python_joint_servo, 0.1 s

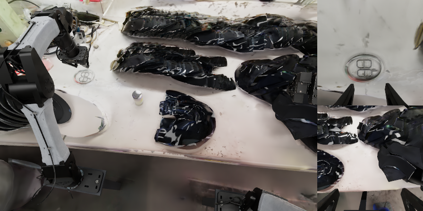R joints -12 78 98 -83 -6 -12, 282 -346 318, 48 0 -88, 1 -100 0, 95. L joints 13 130 112 -71 1 11, 438 399 74, 4 -1 -100, 3 -100 1, 49. Camera -7 -20 750, 41 9 -91, 16 -99 -2
right.servo_j([-0.218, 1.353, 1.719, -1.449, -0.104, -0.207])
right.gripper.move(0.095)
left.servo_j([0.230, 2.263, 1.960, -1.232, 0.020, 0.190])
left.gripper.move(0.049)

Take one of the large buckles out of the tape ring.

left.servo_j([0.240, 2.348, 1.973, -1.214, 0.002, 0.200])
left.gripper.move(0.047)
